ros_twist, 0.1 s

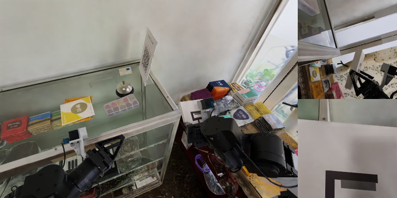R 231 -120 420, 86 16 -49, 21 -98 5, 81. L 145 142 449, 76 -65 -6, -17 -28 95, 64. Camera -70 59 862, 69 -2 -73, -3 -100 0

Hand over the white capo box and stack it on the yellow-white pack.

right_twist: {linear: {x: -0.051, y: 0.083, z: -0.020}, angular: {x: -0.06, y: 0.07, z: 0.30}}
right_gripper: {position: 0.040}
left_twist: {linear: {x: -0.027, y: -0.018, z: -0.021}, angular: {x: 0.04, y: -0.13, z: -0.14}}
left_gripper: {position: 0.064}
